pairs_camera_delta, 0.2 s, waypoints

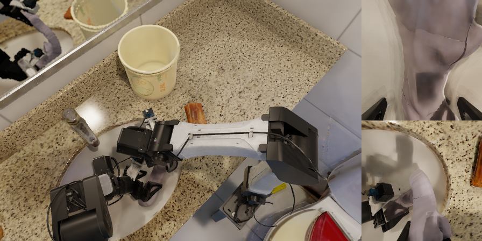R -56 84 753, -7 8 99, 94 -34 9, 30. L -108 216 909, 71 1 70, 66 34 -67, 94. Camera 796, 0 -43 -90

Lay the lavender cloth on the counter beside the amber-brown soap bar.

R: grip=-6 | L: position x=+5 y=-7 z=-1 rotation rx=+0.7 ry=+0.7 rz=-1.9 grip=-6
